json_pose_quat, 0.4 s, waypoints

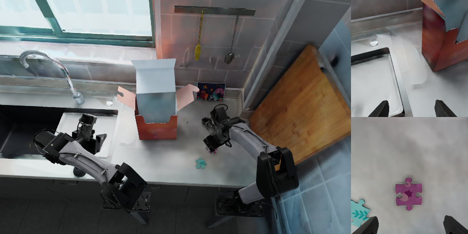R 271 -142 74, 19 7 -98, 59 -81 6, 77. L 205 360 231, 77 -26 -58, -31 -95 1, 53. Camera -171 42 967, 54 1 -84, 5 -100 2
{"right": {"position": [0.271, -0.142, 0.074], "rotation": [0.002, -0.945, -0.310, -0.101], "gripper": 0.077}, "left": {"position": [0.205, 0.360, 0.231], "rotation": [0.076, 0.878, -0.138, 0.452], "gripper": 0.053}}

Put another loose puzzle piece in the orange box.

{"right": {"position": [0.274, -0.142, 0.011], "rotation": [-0.003, -0.950, -0.311, 0.005], "gripper": 0.078}, "left": {"rotation": [0.076, 0.878, -0.138, 0.453]}}
